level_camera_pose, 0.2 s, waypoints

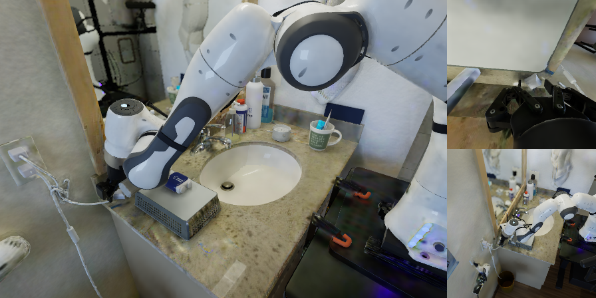R -336 502 578, -35 91 21, -52 0 -86, 65. Camera 516, 0 51 86, 100 1 0
R416626395465591521448500414065

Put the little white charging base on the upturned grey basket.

R416626395465591522447500415024
